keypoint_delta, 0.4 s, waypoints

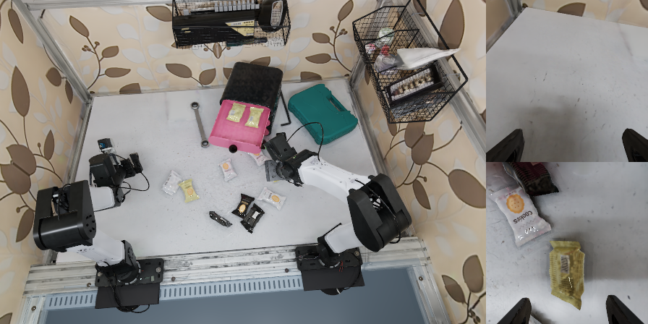R 118 891 485, -2 88 47, 99 -3 10, 65. L -436 899 534, -13 52 85, 97 -11 21, 90. Camera 969, -1 87 50, 100 1 0

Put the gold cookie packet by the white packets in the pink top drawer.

R494541511504501505512492509 L500500500
